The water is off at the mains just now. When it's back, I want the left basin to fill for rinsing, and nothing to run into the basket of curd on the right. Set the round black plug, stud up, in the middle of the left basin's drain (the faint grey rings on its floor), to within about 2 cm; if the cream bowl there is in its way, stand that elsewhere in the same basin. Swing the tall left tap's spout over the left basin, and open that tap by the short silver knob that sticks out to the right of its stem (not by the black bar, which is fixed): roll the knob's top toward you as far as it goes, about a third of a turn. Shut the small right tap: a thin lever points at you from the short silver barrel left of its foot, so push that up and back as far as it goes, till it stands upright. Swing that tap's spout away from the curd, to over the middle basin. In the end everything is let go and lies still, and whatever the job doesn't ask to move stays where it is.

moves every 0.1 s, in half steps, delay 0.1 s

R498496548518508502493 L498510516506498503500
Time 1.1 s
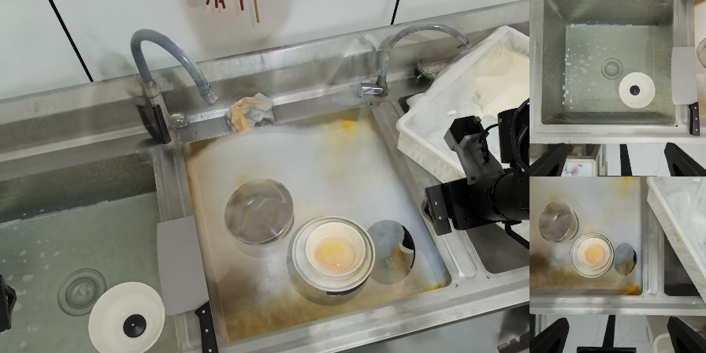C558 R572656339489589545597500524092 L401655300490588547597499523092

R493492598538514503493 L494520533511494506500
R480508657556522507486 L504558549515494506500
R470518698567526509486 L513576558519494507500
R464530717571528511486 L519592559521492507500
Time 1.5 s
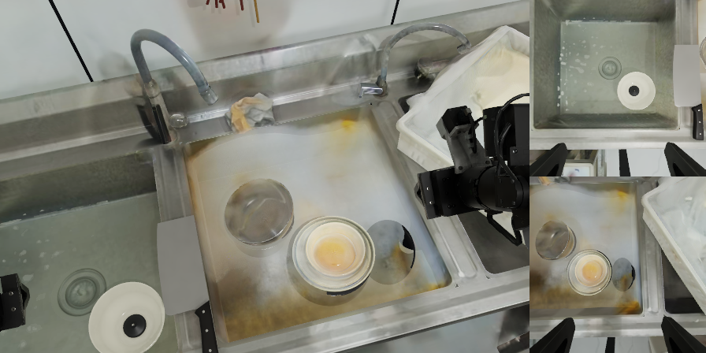C558 R569662353490581558598498519074 L403668304491589545598498522092

R464532725573530512486 L518590565523492507500
R465532721575532512486 L517592569523492507500
R466526717575532514486 L517592571526492505500
R467534707571528513491 L517592573526492505500
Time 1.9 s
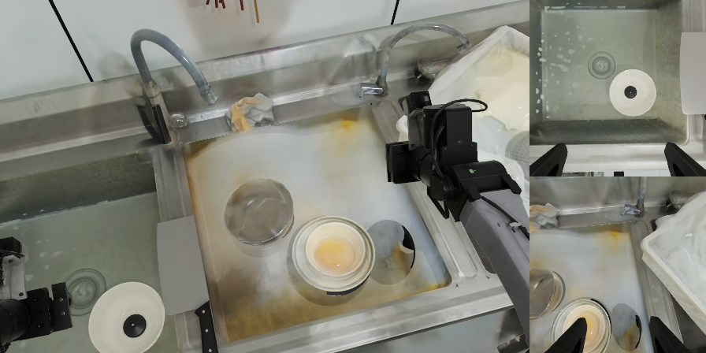C558 R562679383496565575600497508054 L409690309491589545598499521092

R468544700567526511500 L516594575524492505500
R477556675549518508500 L518598579522492505500
R482560653536510505500 L520606579522492503500
R493538644532506504500 L523610572518492502500
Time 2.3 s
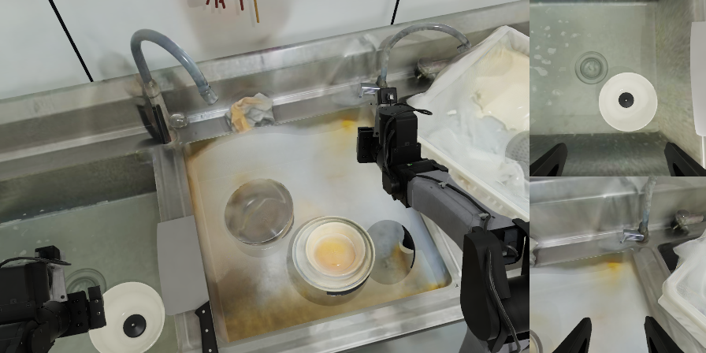C558 R557702408501555583600497501050 L414711315491588547598499521092

R501516647534506504500 L523612568518492500500
R504502622530504504500 L522616551506490499493
R512504594522506503500 L520622533496490497493
R515492556516504502500 L512616516480488495486
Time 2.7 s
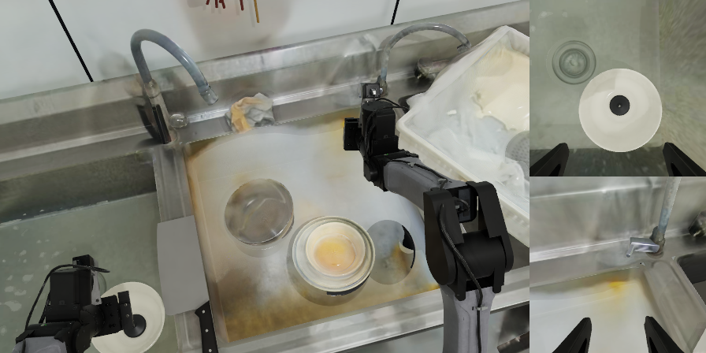C558 R555711425501549587600499500050 L419733319492590543598498522086

R511478538514504502500 L506614499469486494486
R507470525514502502500 L500582502474486495487
R507470525514502502500 L498552518484490496494
R507472523512502502500 L498520516494492499500
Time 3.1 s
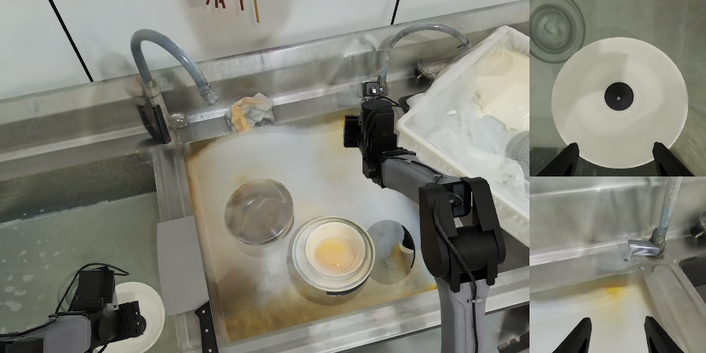C558 R556711427501548588600499499050 L420750318493596527597500526068

R507474523512502502500 L498508512498494500500
R507474523512502502500 L499502506
R507474523512502502500 L499500504
R507474521512502502500 L499502504
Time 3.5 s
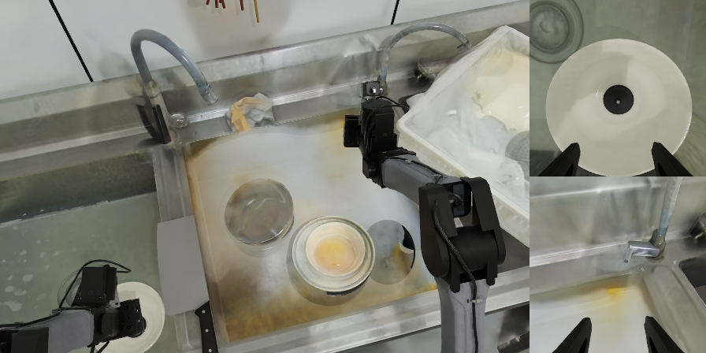C558 R556711427501547588600499499050 L420751318493596527596499527068

R507474521512502502500 L499500506
R508478519510502501500 L499500506
R508484515508502501500 L499500506
R508486515506502501500 L499502504
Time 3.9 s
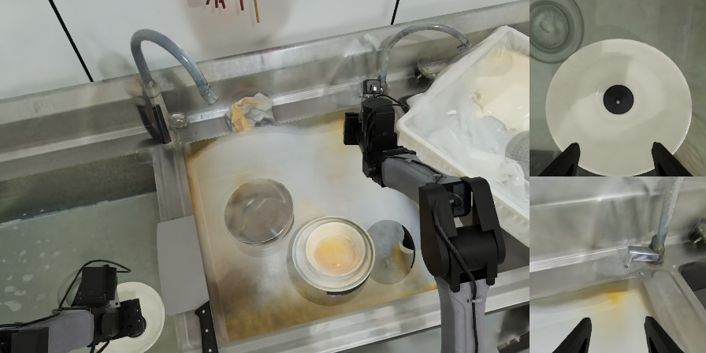C558 R556709428501546589600499499050 L420751318493596527596499527068

R506488513506502501500 L497500506
R506488513506502501500 L499502504
R506492513
R506490513
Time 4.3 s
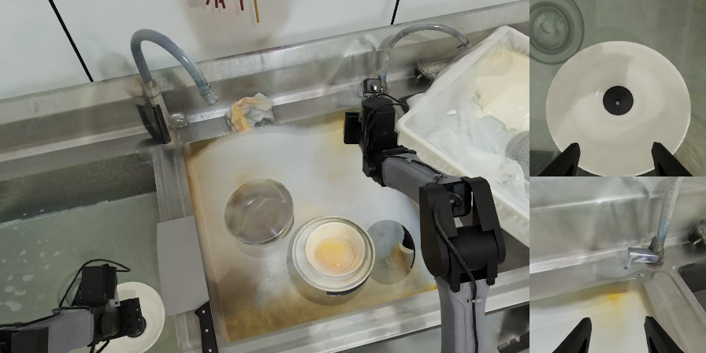C558 R556709428501545589600499499050 L420751319493596527596499528068

R506492513
R506492513
R506490513
R506492513
R506490513 L499502496
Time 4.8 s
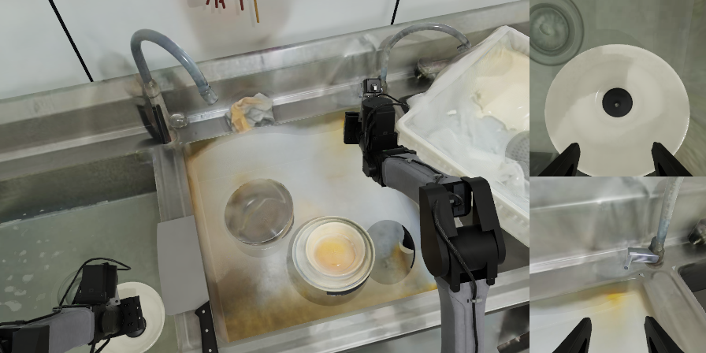C558 R556709428501545589600499499050 L420751320493596528596499528068

R506490513 L499502494
R506490513 L499502494
R506490513 L499502494
R506492513 L499502494
R507492511 L499502494
R505496507 L499502494
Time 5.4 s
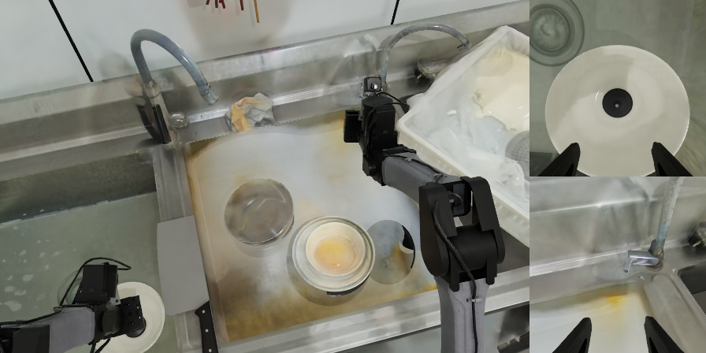C558 R556708429501544590600500499050 L420751320493596528596499529068

R505498505 L499500496
R503498504
R503498504
R503498504
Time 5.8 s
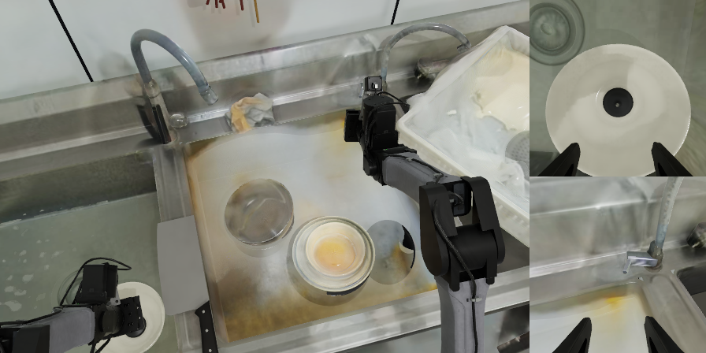C558 R556708429502544590600500498050 L420751319493596527596499529068

R503498504
R504498503
hold
hold
hold
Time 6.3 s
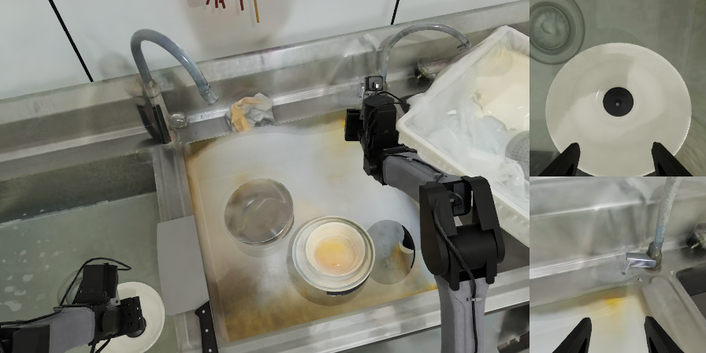C558 R556708430502543590600500498050 L420751319493596527596499529068

hold
R501502506502500498493 L499508510504500501500
R500506512504500499493 L500516518506500501500
R503520525506500499486 L499540520506500501500
R508532533506498499486 L500558528510500499500
R509540539506498499486 L502566534512500500500
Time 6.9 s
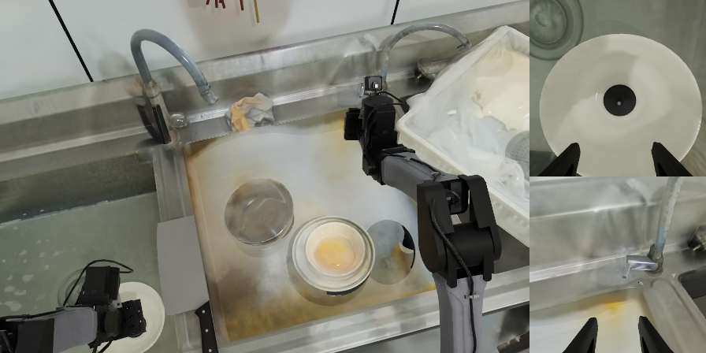C558 R557710433502541591600500498032 L420757318492597524596501529068

R511542540506498499486 L501568538514500500500
R505536541506496499486 L501566538514500500500
R501532540508496499487 L503568539514500500500
R495526538508496497490 L502554533514500500500
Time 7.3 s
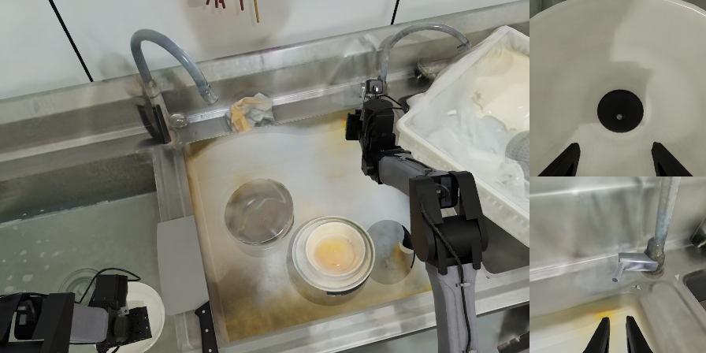C558 R560718439504539592600500495012 L420770318493597522596501528068

R494524533508494497494 L502542529512500500500
R493518525506494499500 L503528527512500500500
R493512519504494499500 L502532514508500499500
R494504511 L503528508
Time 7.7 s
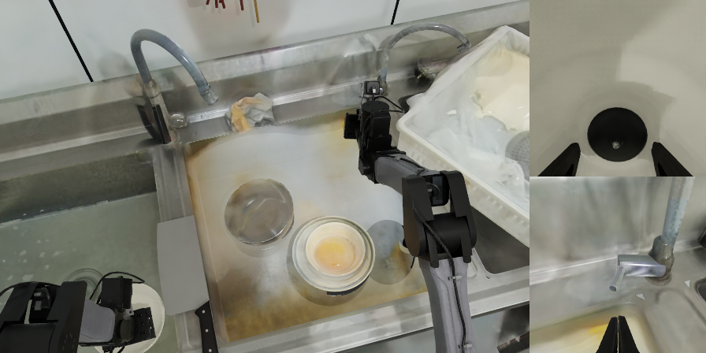C558 R560723444505536593600500495002 L420776321492597525596500528068

R493500507 L502524502502500498500
R492500503 L502522498
R490502501 L503522496
R490504501 L503522494500500500493
